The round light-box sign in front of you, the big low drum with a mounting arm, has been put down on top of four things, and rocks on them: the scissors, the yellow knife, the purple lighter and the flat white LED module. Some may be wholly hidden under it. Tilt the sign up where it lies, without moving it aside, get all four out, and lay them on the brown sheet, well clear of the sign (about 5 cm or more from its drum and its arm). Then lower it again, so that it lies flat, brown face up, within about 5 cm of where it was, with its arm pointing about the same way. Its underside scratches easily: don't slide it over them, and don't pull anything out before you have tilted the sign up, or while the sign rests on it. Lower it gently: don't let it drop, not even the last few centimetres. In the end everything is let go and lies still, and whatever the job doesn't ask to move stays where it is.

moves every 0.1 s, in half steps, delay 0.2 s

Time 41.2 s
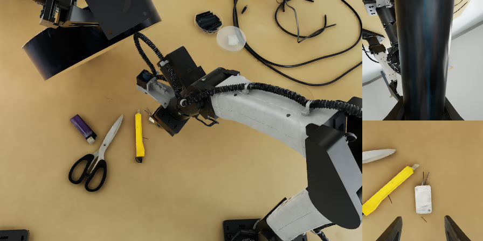C566 R511667325473595518556501583054 L489583329590543503519455587040

R494526506500492500500 L496506504
R490534505500492500500 L496506504
R489532507500492500500 L496506504
R492524505502492500500 L496506504
R492520501502492500500 L496506504
R494518502502494502500 L496506504
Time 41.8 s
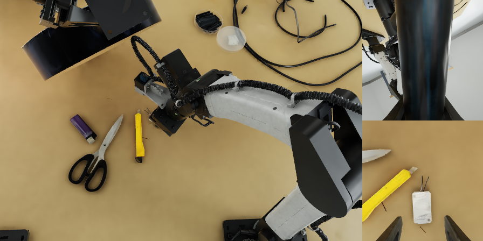C566 R509673327474595517555501583054 L489583329590543503519455587040

R494520500 L496506504
R498524496 L496506504
R501526492 L496506504
R503524490498494498500 L496506504
R505522486496494498500 L496506504
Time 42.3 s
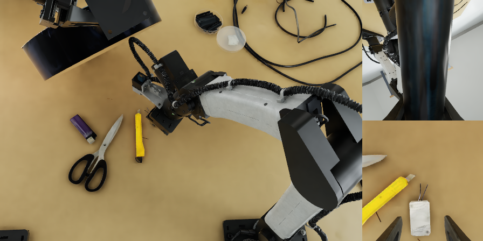C566 R508675329472594518555500584054 L489583329590543503519455587040

R507520482496494498500 L496506504
R509516483496494498500 L496506504
R509516483496494498500 L496506504
R509516481496494498500 L496506504
R509516481496494498500 L496506504
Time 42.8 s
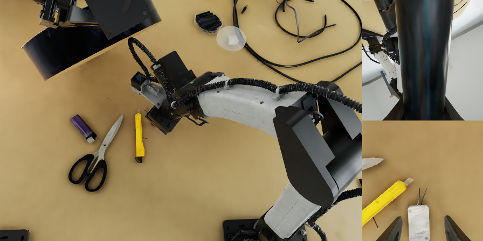C566 R507676329472594519555500584054 L489583329590543503519455587040

R509512485496496498500 L496506504
R503506490 L496506504
R503504492 L496506504
R503504492 L496506504
R503504492 L496506504
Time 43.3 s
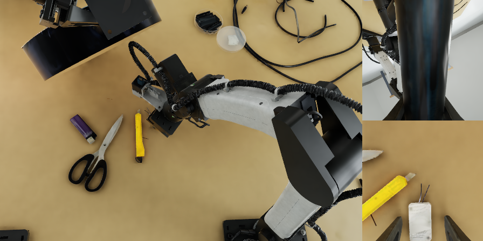C566 R508677328472594518553499584054 L489583329590543503519455587040

R503504492 L496506504
R503504492 L496506504
R503500492 L496506504
R503498492 L496506504
R503498492496500498460 L496506504
R503498492496500498460 L496506504
R504498494498500498464 L496506504
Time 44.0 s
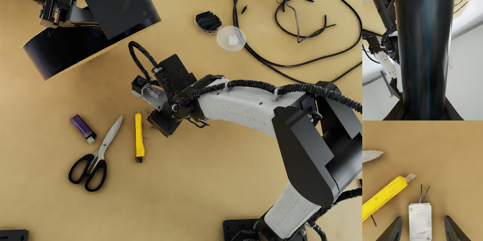C566 R508677328472594518553500585045 L489583329590543503519455587040

R508498497498500498474 L496506504
R506498496498500498474 L496506504
R506498496498500498474 L496506502
R508486497 L496506504
R508476497 L496506504
R516452495498504498490 L496506504
R522426493500506500490 L496506504
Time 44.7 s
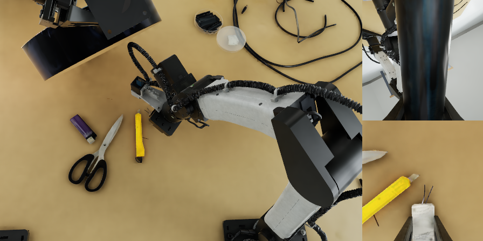C566 R508677327472594517552500585027 L489583329590543503519455587040

R540418497502516502490 L496506504
R554418500506524504490 L496506504
R574444499506534504490 L496506502
R591474490502540500490 L496508504
R597492486500542498490 L496508504
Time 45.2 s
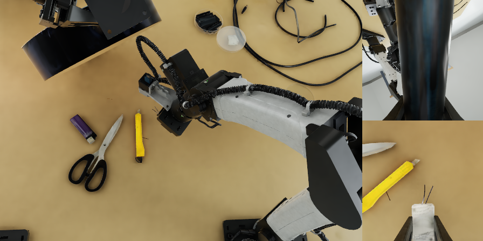C566 R515666324472594519557501582027 L489583329590543503518455587040

R595492492502542498490 L496506502
R590486498504542500490 L498506502
R590484498506542500490 L498508504
R590486496506542500490 L496506504
R593490494506542500490 L496508504
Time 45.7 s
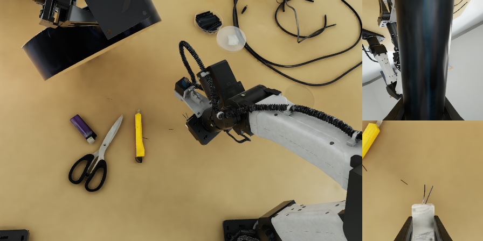C566 R534667319478595521575502567027 L489583329590543503518455587040

R593490494506542500490 L498506504
R591492494506542500490 L498506502
R591492492506542498490 L498506502
R591492492504540498490 L498506504
R593492490504540498490 L498506502
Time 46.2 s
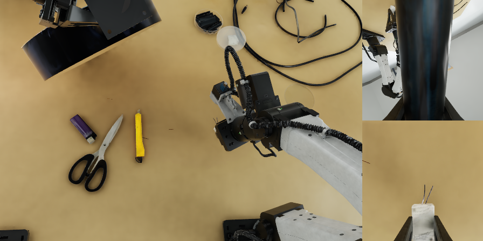C566 R552668316484595527589502546027 L489583329590543503518455587040

R593494490504538498490 L498506502
R585500488504534498490 L498506502
R573504489504528498490 L498506502
R551502493504518498490 L498506502
R532508500504510498490 L498506504
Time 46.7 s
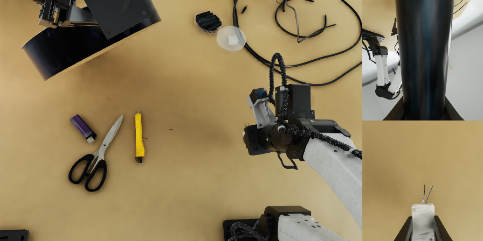C566 R570669313492595530598501521027 L489583329590543503518455587040

R520512507506506498490 L500506502
R515516511508506499490 L500506502
R515510517510506499490 L500506502
R512508525512504499490 L500506502
R510506527512504499490 L500506502
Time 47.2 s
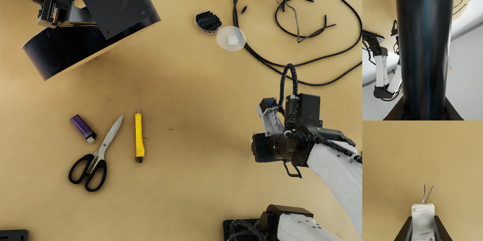C566 R573674309494596527599501516027 L488583329590544504518455587040

R508508527512502499490 L502506502
R508506527512502499490 L502506502
R508504527512502499490 L502506504
R508504527512502501490 L502506504
R508500527510504501490 L502506502
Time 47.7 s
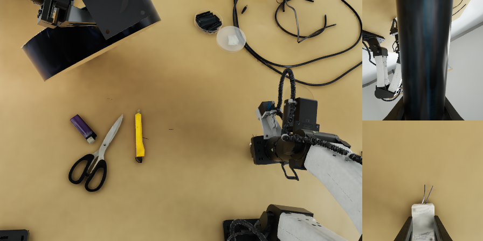C566 R574677309495596527599501516027 L488583329590544504518455587040

R506498526510504501490 L502506502
R506498524510502499490 L502506502
R506498524510502499490 L502506504
R506498524510502499490 L502506504
R506498524510502499490 L502506502
R506498524510504499490 L502506502
R506498524510502499490 L502506504
R503496512504502500490 L502506504
R500494500500500500490 L502506502
R500494500500500500522 L502506502
R502494500500502500522 L502506502
R502494502502502500520 L502506504
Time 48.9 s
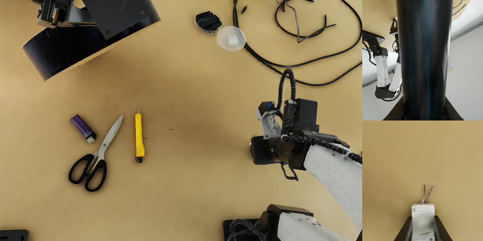C566 R574677309494596528599501516028 L488583329590544504518455587040

R504494504 L502506502
R504494504 L502506502
R502494504 L502506502
R502494504 L502506502
R505482516506502498500 L502506502
R510472529512504499500 L502506504
R490452529512504499500 L502506502
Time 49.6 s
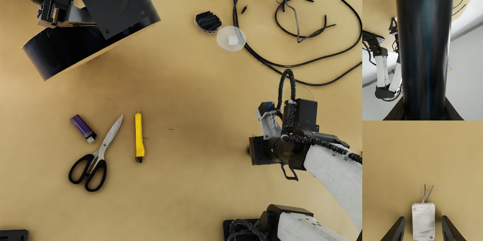C566 R574677309494596527599501516048 L488583329590544504518455587040

R470436528512504499500 L502506502
R442440524510504499500 L502506502
R427458515504506498500 L502506502
R423480507500512498500 L502506504
R427486507500516498500 L502506502
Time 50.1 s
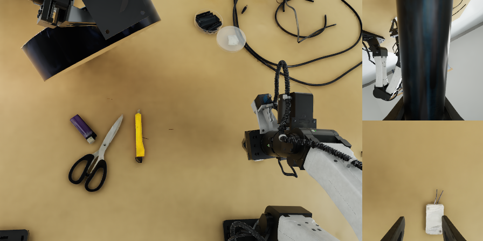C566 R565669312492594532598501521048 L488583329590544504518455587040

R427488513502520498500 L502506502
R425488517504520498500 L502506502
R422486521506520498500 L502506502
R420486523508520499500 L502506502
R418484527508520499500 L502506502
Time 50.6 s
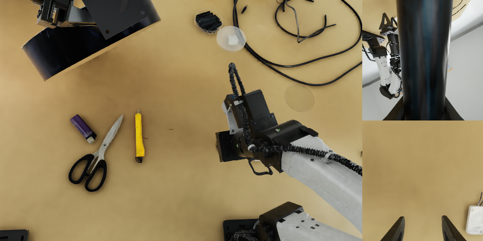C566 R548669309493596528598501522048 L488583329590544504518455587040

R416484527510520501500 L502506504
R414486526510518501500 L502506502
R412488522510518501500 L502506502
R410488522510516501500 L502506504
R410488522510516501500 L502506504
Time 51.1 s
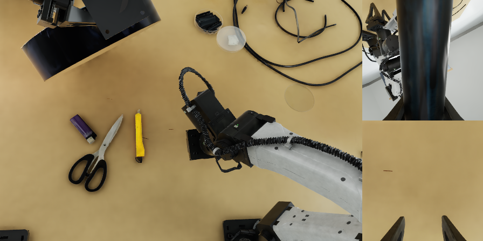C566 R532669309494596528598500519048 L488583329590544504518455587040

R410490520508514501500 L502506502
R411492518508514499500 L502506502
R417494515506512498500 L502506504
R427496511506512496500 L502506502
R445498510506512496500 L502506502
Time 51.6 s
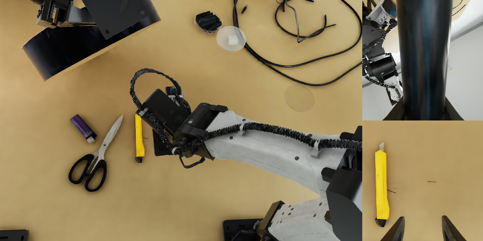C566 R511668310493595530599502516048 L488583329590544504518455587040

R455500511506510494500 L502506502
R465500510504508494500 L502506504
R467500510504508494500 L502506502
R471500510506506494500 L502506502
R475502508506506494500 L502506504
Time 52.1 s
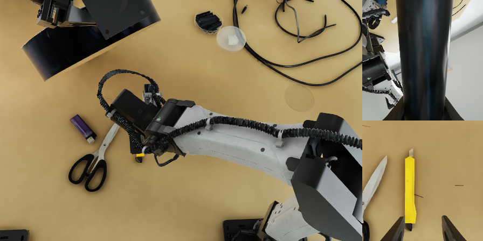C566 R502667311493595530599502514048 L488583329590544504518455587040

R482504507506506494500 L502506504
R483504509504506494500 L502506502
R481502509504504494500 L502506502
R479502511506504494500 L502506502
R481502509506504494500 L502506502
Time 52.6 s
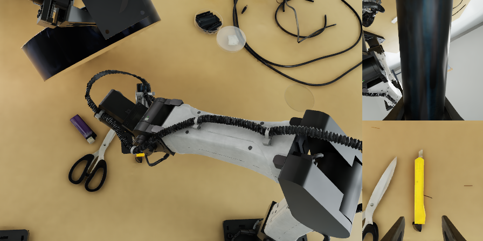C566 R498667311494595530599502513048 L488583329590544504518455587040

R489504507506504494500 L502506502
R493504508504504494500 L502506504
R497504510504504494500 L502506502
R495504510504504494500 L502506502
R495504510506504496500 L502506502
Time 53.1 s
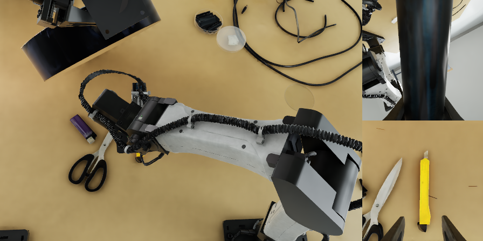C566 R496667310494595530599502512048 L488583329590544504518455587040

R495504508506502496500 L502506502
R498502504 L502506502
R498500504 L502506504
L502506504
L502506502
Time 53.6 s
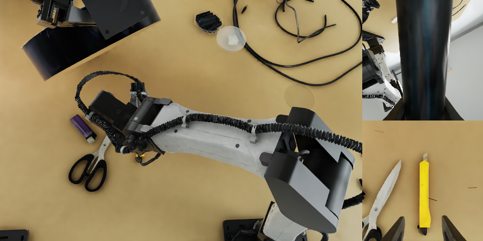C566 R496667311497595532599499511048 L488583329590544504518455587040

L502506502
L502506504
L502506504
R500514502 L502506502
R502526502 L502506502
R502526502 L502506502
R504534504 L502506502
R506536504 L502506502
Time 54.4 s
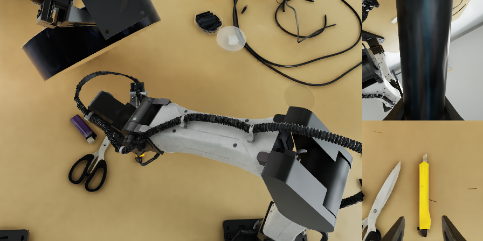C566 R496668312497595533599499511048 L488583329590544504518455587040

R508538507 L502506502
R510532507 L502506502
R508528507 L502506502
R506528506 L502506502
R507532509 L502506504
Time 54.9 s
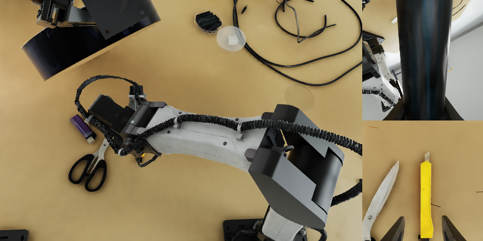C566 R495672312497594533599499511048 L488583329590544505518455587040

R510530507 L502506502
R512526507 L502506502
R512524505 L502506502
R512520503 L502506502
R512520503 L502506502
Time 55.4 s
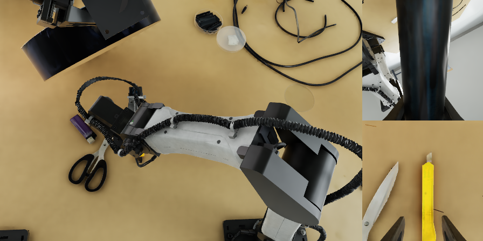C566 R495674313497594533599500511048 L488583329590544505518455587040

R512518503 L502506502
R512518503 L502506502
R512516503 L502506502
R512516501 L502506502
R510514501 L502506502
R504508500 L502506502
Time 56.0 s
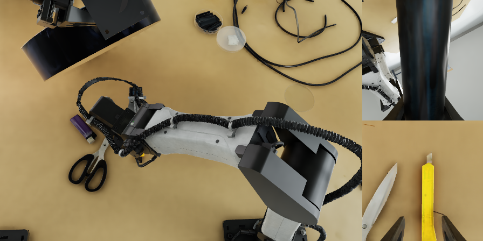C566 R495676313497594533599500511048 L488583329590544505518455587040

L502506504
L502506502
L502506502
L502506502
L502506504
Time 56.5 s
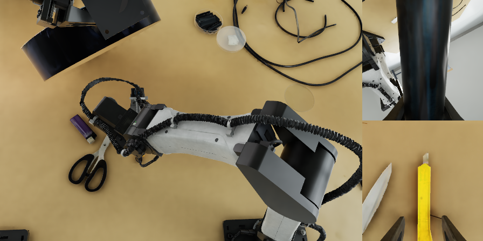C566 R496677314497594533599499512048 L488583329590544505518455587040

L502506502
L502506502
R500500498498498500460 L502506502
R502500498498498500460 L502506502
R502500498498500500471 L502506502
R502500498498500500483 L502506502
R502500498498500500483 L502506504
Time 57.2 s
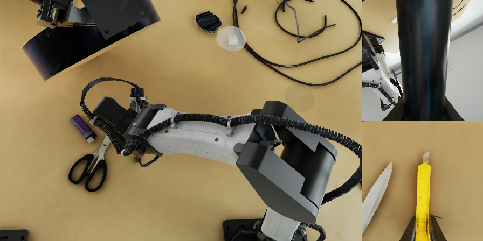C566 R496677313497595532599499512018 L488583329590544505518455587040

R502500498500500500483 L502506502
R502488498 L502506502
R502478496 L502506502
R506452494 L502506502
R508426495 L502506502
R530412502 L502506502
R541402517 L502506502
R560420528504500504490 L502506504
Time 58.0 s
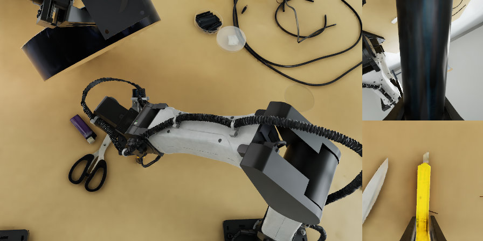C566 R498674312498595530599498512018 L488583329590544505518455587040

R574448529 L502506502
R585476524 L502506502
R587486522500494496490 L502506502
R578484527502494500490 L502506504
R570478533506492504490 L502506502
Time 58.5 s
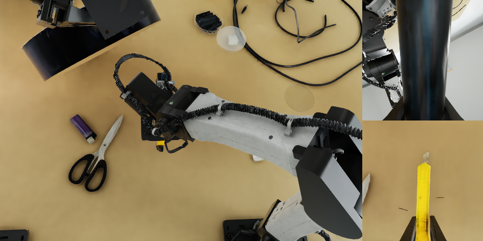C566 R514667318499596530600498509018 L488583329589544505518455587040

R564476536508492507490 L502506502
R560476540509490509490 L502506502
R559476542511490509490 L502506502
R559476544512490507490 L502506504
R559476544512490507490 L502506502
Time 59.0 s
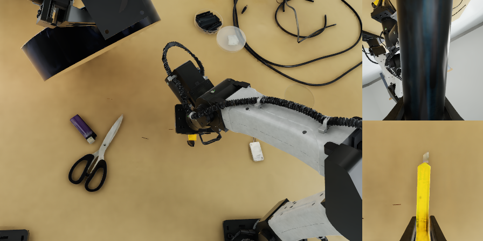C566 R532668323500596527600497508018 L488583329589544505518455587040

R557476546514490507490 L502506504
R559478546514490507490 L502506504
R561476546514490507490 L504506502
R561476550514488505490 L504506502
R561476550514488505490 L502506504
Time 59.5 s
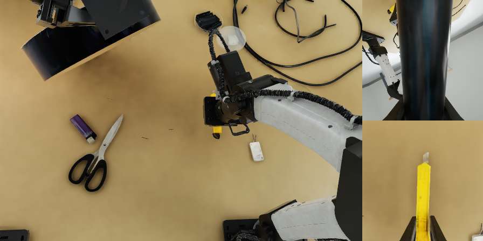C566 R549669329500597526600498507018 L488583329589544505518455587040

R553484548514488505490 L502506504
R543494543514488505490 L502506502
R524496538512488503490 L502506502
R508510529510490503490 L502506502
R499520522508492503490 L504506502
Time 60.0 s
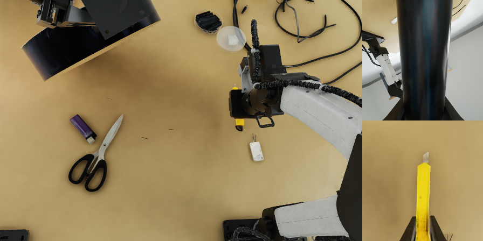C566 R562669335498596529600499508018 L488583329589544505518455587040

R497522520508494503490 L502506504
R497514522510496503490 L502506504
R494508524512496503490 L504506502
R494506526512498503490 L504506502
R493508522510498503490 L502506502
